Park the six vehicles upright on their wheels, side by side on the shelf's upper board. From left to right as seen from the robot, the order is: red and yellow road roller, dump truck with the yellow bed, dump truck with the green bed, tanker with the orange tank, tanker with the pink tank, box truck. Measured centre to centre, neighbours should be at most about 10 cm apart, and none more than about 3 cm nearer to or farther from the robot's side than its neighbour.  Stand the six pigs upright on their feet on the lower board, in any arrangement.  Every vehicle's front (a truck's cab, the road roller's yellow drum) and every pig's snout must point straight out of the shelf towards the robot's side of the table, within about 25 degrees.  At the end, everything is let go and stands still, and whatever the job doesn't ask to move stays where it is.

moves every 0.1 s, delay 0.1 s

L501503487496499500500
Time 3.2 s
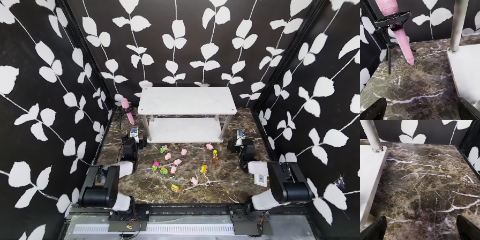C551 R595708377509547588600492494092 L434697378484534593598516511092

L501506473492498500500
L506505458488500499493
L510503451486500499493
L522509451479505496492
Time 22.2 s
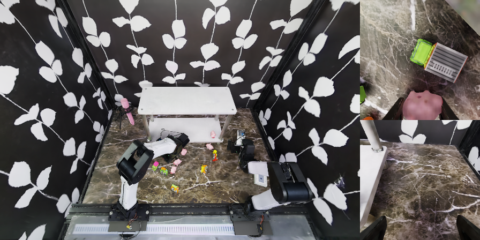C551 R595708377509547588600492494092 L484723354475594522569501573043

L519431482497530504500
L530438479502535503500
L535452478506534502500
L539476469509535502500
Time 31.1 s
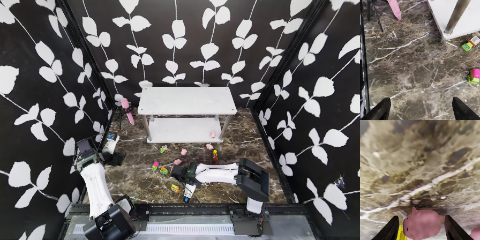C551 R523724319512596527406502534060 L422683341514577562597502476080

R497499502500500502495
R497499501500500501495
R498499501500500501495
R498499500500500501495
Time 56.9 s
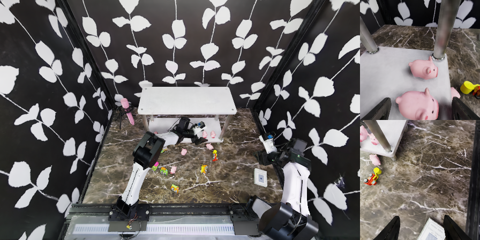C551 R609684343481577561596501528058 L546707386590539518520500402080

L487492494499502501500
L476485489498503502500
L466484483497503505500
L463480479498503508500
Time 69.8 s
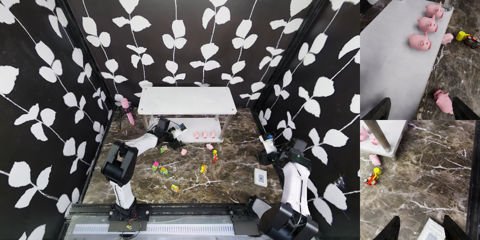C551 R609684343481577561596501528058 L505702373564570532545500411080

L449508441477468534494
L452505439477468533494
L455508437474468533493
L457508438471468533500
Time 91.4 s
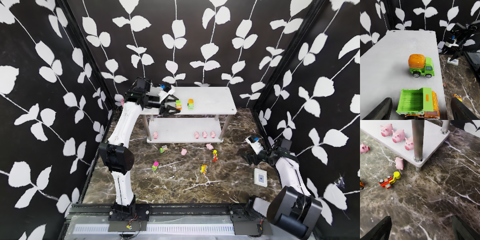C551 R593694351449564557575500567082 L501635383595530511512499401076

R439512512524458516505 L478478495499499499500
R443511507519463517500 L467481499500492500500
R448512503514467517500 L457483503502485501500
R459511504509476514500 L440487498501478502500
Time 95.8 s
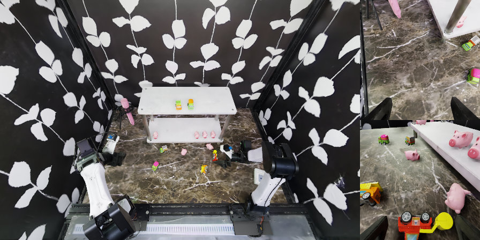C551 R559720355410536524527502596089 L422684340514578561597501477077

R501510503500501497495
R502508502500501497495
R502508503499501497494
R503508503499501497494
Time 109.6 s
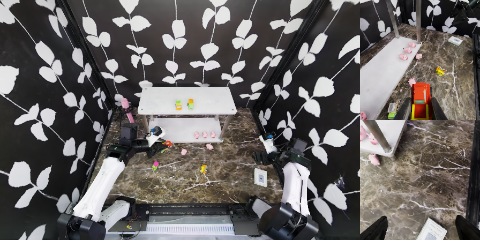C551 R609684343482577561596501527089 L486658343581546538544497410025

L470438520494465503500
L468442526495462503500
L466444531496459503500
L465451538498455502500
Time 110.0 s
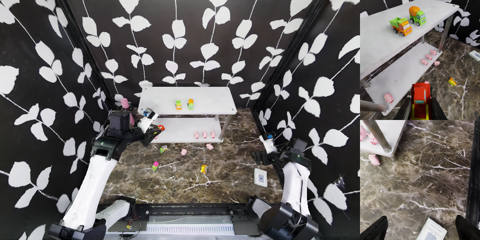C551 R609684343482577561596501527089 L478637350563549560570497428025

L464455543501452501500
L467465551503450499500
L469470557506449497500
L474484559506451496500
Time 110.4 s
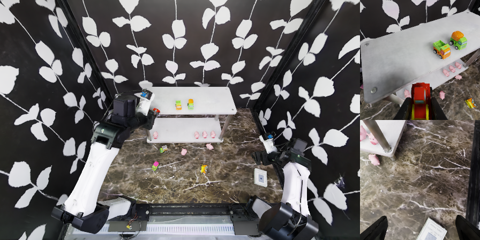C551 R609684343482577561596501527089 L474626364534552579592500460025

L477492559507454495500
L483501552507464495500
L487506545507473495500
L491500528508485496500
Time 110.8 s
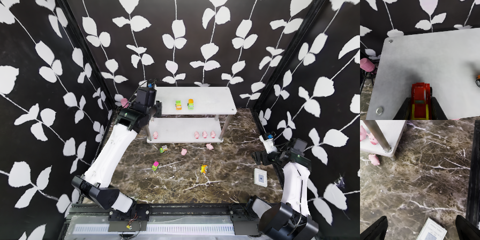C551 R609684343482577561596501527089 L471633382503555583600502495025

L496494516509494496500
L496497506506497498500
L496501500503498499500
L495500496
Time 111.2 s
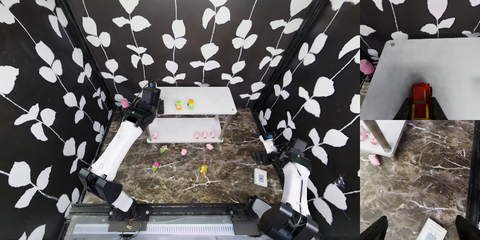C551 R609684343482577561596501527089 L472635388499551586600500501025

L495501496
L495501496
L495501496
L495501496
L495501496
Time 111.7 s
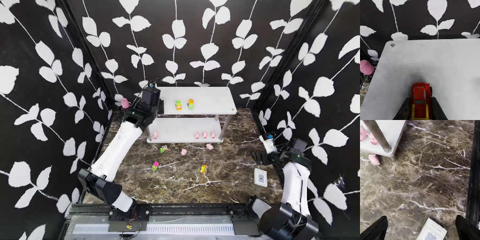C551 R609684343482577561596501527089 L472635388499550586600500502025

L495501496
L495501496
L496501497
L497501498
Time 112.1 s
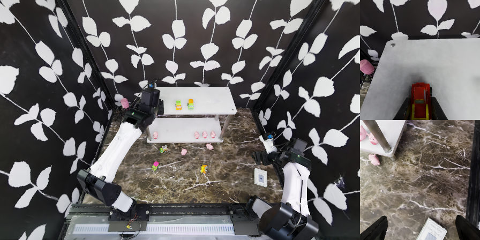C551 R609684343482577561596501527089 L471635387499550587600500502025

L497501499
L497501499
L498501499
L498501500
hold
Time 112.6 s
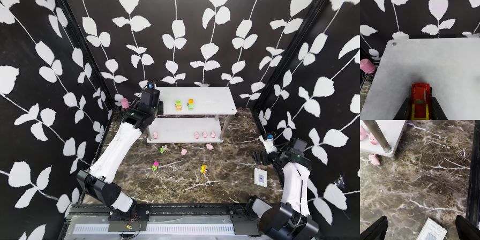C551 R609684343482577561596501527089 L471635386498550586600500502025

hold
hold
R490507513505496500490 L499500500499500501533
R479513526511492500490 L499499500499500501533
R460527535517484503482 L501495502501500500519
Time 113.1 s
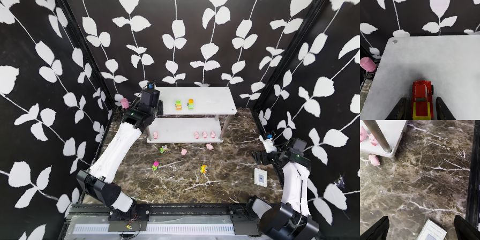C551 R608684344481576562596500530083 L470636386497553585600501503048

R448534538520479505488 L504490504504501498500
R441530534526475508482 L503483500501501499500
R439524530530472509488 L502480493498500501500
R445514524532475512482 L503462485501508501500
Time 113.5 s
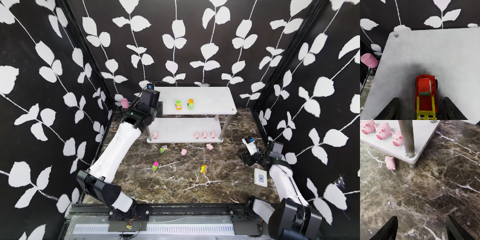C551 R593698351466569563588500547063 L469637385496555583600503503057

R449506522533477514488 L504448478505515499500
R456500525530483514494 L502452471506522498500
R459498528528487513500 L497455465508525496500
R465497532523491510500 L491468459509526496500
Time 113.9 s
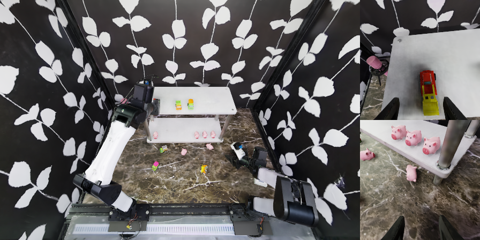C551 R576712355441549564574501567046 L466628378502557582600504494057

R470498533519495509500 L490480457510527496500
R475499528514497507500 L486506457506525498500
R480500525510498505500 L483521461504523499500
R487499516507499503500 L481534466502520501500
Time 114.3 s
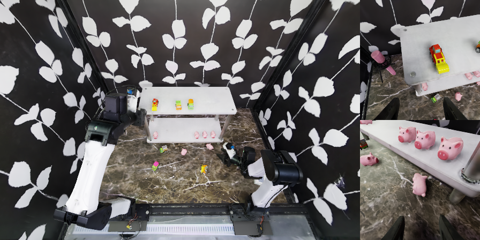C551 R566719362433539563569502572046 L455629362515558580598501480057

R491503506502499501500 L480539470501518502500
R495502499 L480542475501516503500
R497501498 L479544479501514504500
R498500499 L477547483501513505500
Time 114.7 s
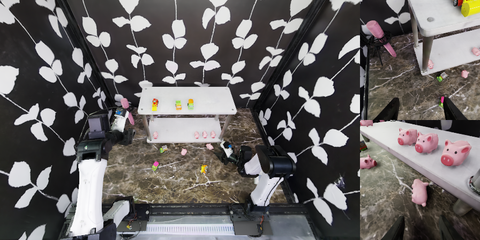C551 R563720365431537563568502573046 L442649350518566573597499476057

R498500499 L474548488501511506500
R498500499 L471548493501509507500
R498500499 L469548497501507507500
L472539501502506507500
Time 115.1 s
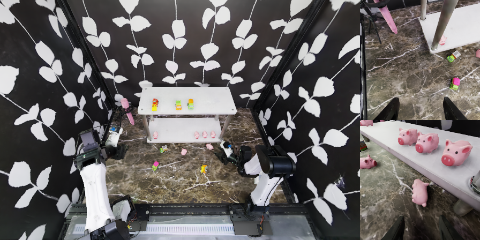C551 R563720365431537563568502573046 L430671341516575564597498477057

L475531505502504507500
L485515508504504504500
R500502498 L492505508505503502500
R500502497 L496496510507503502500
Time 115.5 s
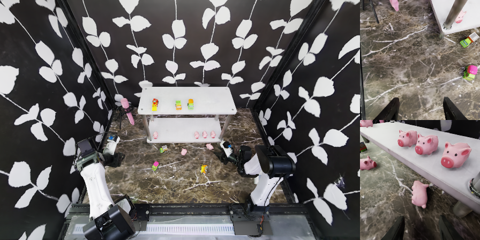C551 R563720365432536563568501573046 L423685338514581557598498479057

R500502497 L499493511507503502500
R500501498 L500492512508504502500
L500491512508504502500
L500490512508504502500
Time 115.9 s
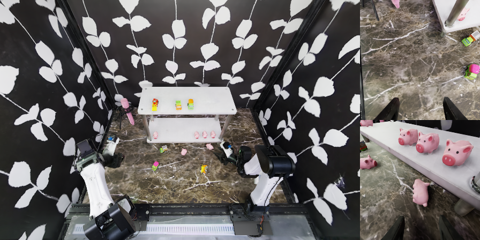C551 R563720364432537563568502573046 L422686337514581557598497480057

L500490512508504502500
L500490511507503502500
L501492508505503501500
L502494505504502500500
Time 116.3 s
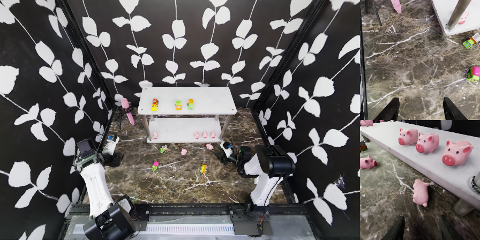C551 R563720364432537563568502573046 L421685339514579560598500478057

L501496503
L501497502
hold
hold
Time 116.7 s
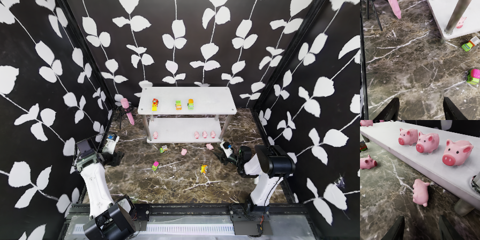C551 R563720364432537563568502573046 L422684340515577562597500477057

hold
R492501514501503500500
R484502529502506501500
R479505531501504500500
R483504528501503500500
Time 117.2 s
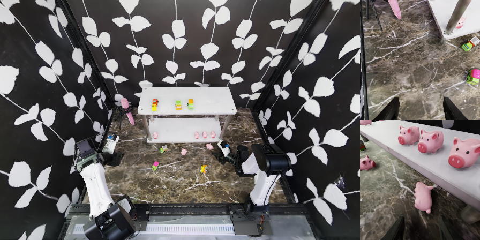C551 R558722367432538563568502573046 L422684340515577562597500477057

R491500517502501500500
R495501508501500500500
R497500504501500500495
R498499505501500500495
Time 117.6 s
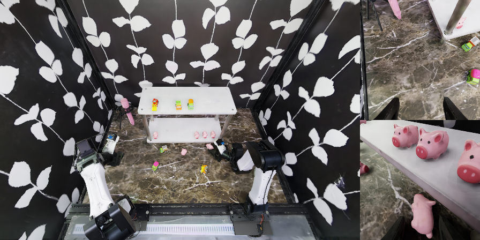C551 R555724371432538563568502573045 L422684340515577562597500477057

R499498505502500500494
R500499505502500500494
R500499505501500500494
R500498505501500500494
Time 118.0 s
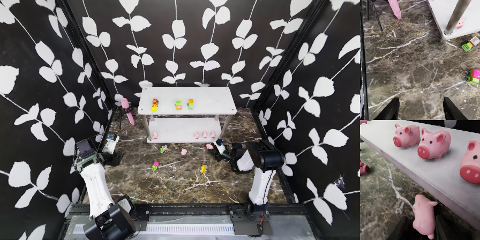C551 R554724371432538562568502573037 L422684340515577562597500477057

R500498505502500500494
R500499503501500500494
R500500501500500500494
R500500500500500500494
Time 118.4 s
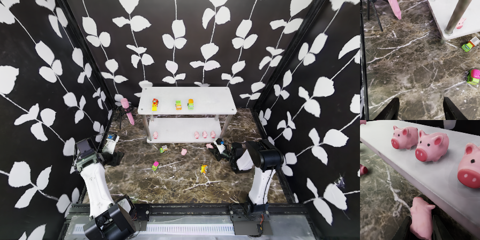C551 R554723372432537563568501573029 L422683340515577562597501477057

R500499500500500500494
R500500500500500500494
R500499500500500500494
R500499500500500500494
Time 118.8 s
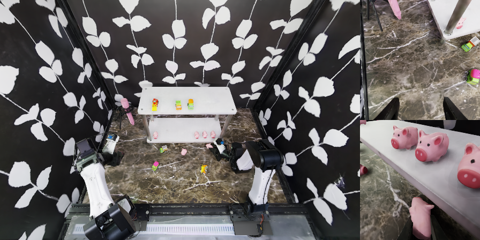C551 R554723372432537563568501573021 L422683340515577562597500477057

R500500500500500500494
R500500500500500500495
R500500500500500500495
R503498488499499499507
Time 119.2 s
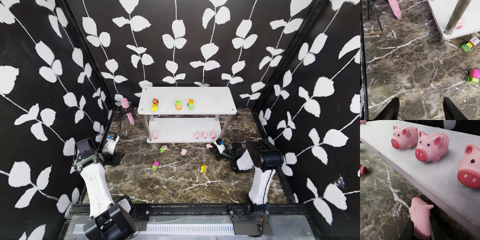C551 R554723372432537563568501573019 L422683340515577562597500477057

R506497475498498499500
R499499465493495496500
R489500462488493493500
R474492462487489490500
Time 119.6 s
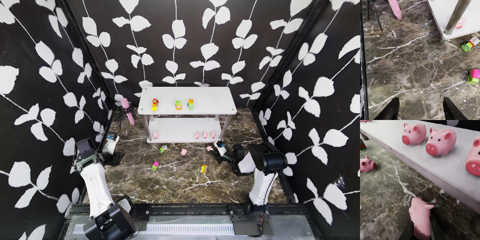C551 R554722366431540561567502574019 L422683340515577562597500477057

R464487457486487488500
R455483456488487490500
R452481459490489492500
R447484461493490495500
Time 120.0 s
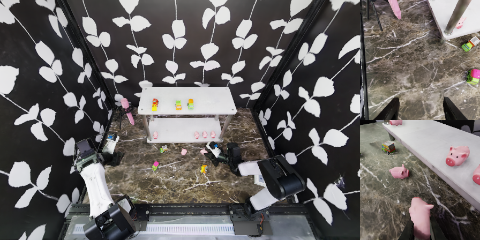C551 R540712355426547547554501584019 L422684340515577562597500477057

R445486464495492497500
R441487466499492501500
R437484469503491504500
R436486464504488507500
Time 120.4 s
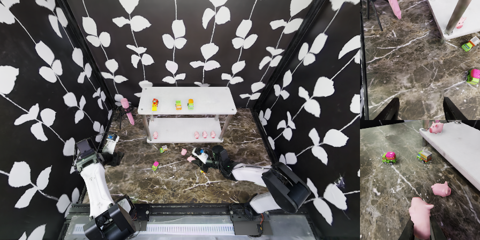C551 R519707340420550533539501592019 L422684340514577562597500477057

R435488460505484509500
R450496455505479510500
R464500453506474511500
R486502458507472513500
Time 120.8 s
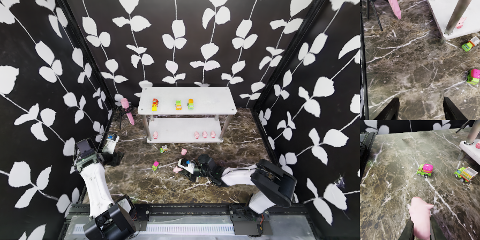C551 R501708325412546516518501598019 L422684340514577562597500477057

R501505459509469515500
R514515464507472513500
R521521473506476512500
R513521488503487508500
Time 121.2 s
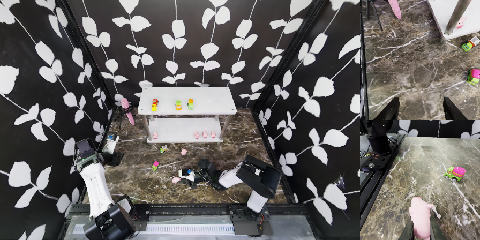C551 R501715314408538494493499600019 L422684340514577562597500477057

R503518496501495504500
R498511498500498502500
R499508498499499500500
R500504498
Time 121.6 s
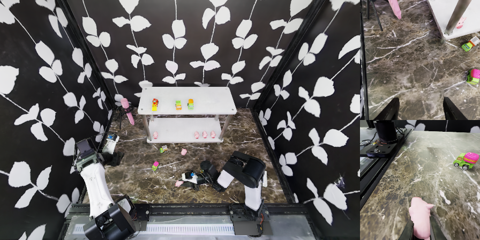C551 R504723313408537489489500599019 L422684340514577562597500477057

R500501498
R500501498
R500501498
R500501498
R500501498
R500500498
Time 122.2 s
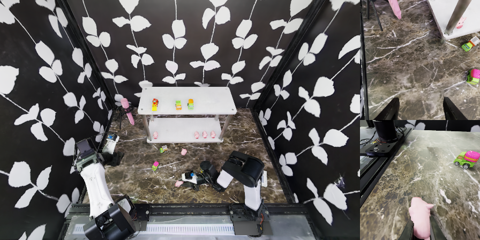C551 R504723313408537489489501599019 L422684340514577562597500477057

R500500498
hold
hold
hold
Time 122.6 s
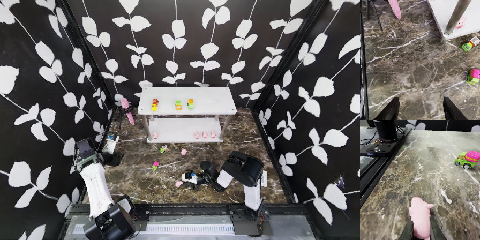C551 R504723313408537489488501599019 L422684340514577562597500477057

hold
hold
hold
R500500500500500500540
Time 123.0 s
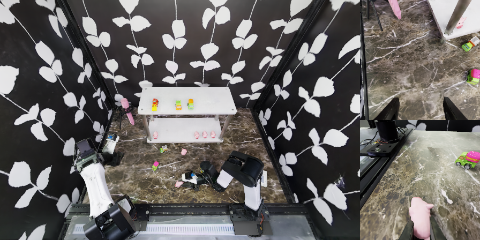C551 R504723312408537488488501599019 L422684340514577562597500477057

R500499500500500500540
R500499500500500500523
R500498500
R507495496498499497500
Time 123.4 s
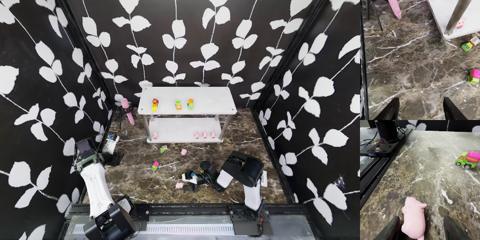C551 R504723312408537488488501599058 L422684340514577562597500477057

R514492492495498494500
R514486501495508488500
R512486509495517483500
R513489514496531473500
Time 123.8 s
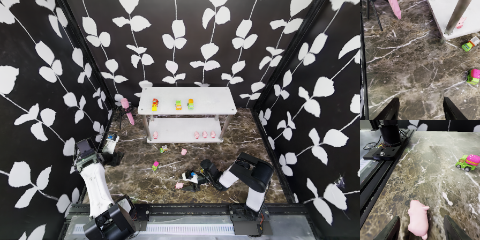C551 R505718312409539489489503599058 L422684340514577562597500477057

R514494515495540465500
R511489514496544463500
R513487517496546463500
R518495515493546462500
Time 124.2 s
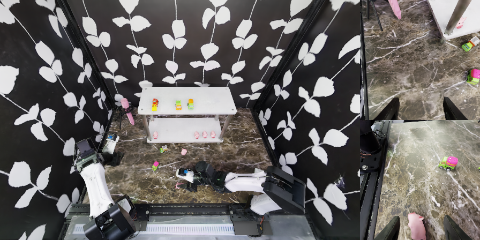C551 R501707313419557512517503599058 L422684340514577562597500477057

R523500511491546462500
R528505509489545463500
R531509505486544464500
R535513502481542465505
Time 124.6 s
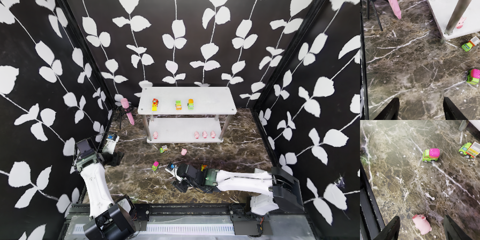C551 R497701313442576529547503588058 L422684340514577562597500477057

R536512498476541467505
R537511494472538469505
R538510491468536469500
R536508489464534471500
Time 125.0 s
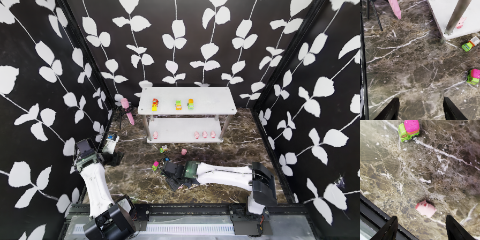C551 R497702313475594524576504565063 L422684340514577562597500477057

R534505488461532472500
R529503488462528477500
R525501489463525480500
R521504492469519486500
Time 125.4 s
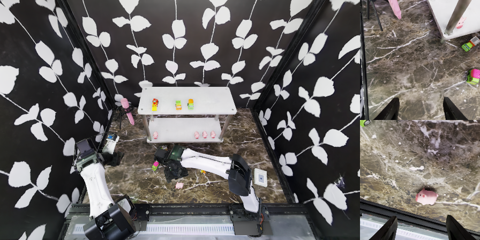C551 R499705315498599490594505533065 L422684340514577562597500477057

R516508496476515490500
R515509496487507492500
R512508498497501494500
R511503498500498495500
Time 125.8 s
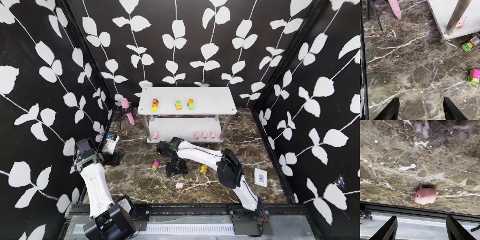C551 R500709316501596470598505518065 L422684340514577562597500477057

R512501498501498495500
R513500498500498495500
R513500497500499495500
R513499497500499495500
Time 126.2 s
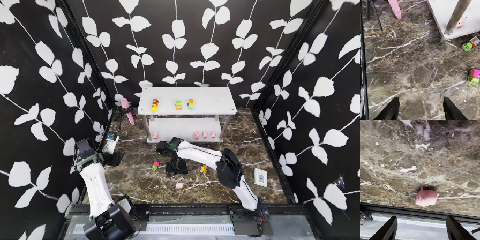C551 R500710316500596471598505518065 L422684340514577562597500477057

R513499497500499494500
R511497498500499495500
R510497498500499496500
R507497499500499497500
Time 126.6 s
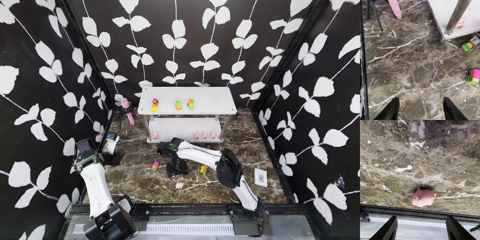C551 R502710316503595470598502518065 L422684340514577562597500477057

R505497499
R503497499
R501498500
R499498500
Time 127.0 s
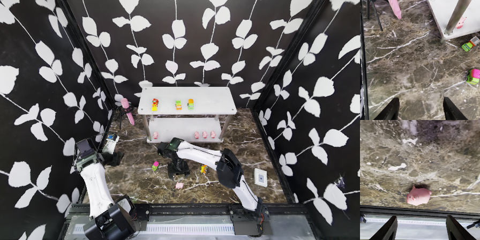C551 R503710316506595470598500518065 L422684340514577562597500477057

R499498500
R499498500
R499498500
R499498500
R499498500
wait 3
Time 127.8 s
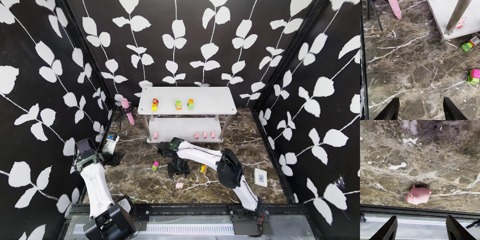C551 R503710316506595470598500519065 L422684340514577562597500477057

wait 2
R492511497502501503500
R486522494503502506500
R488534490503502505500
R490539490502502504500
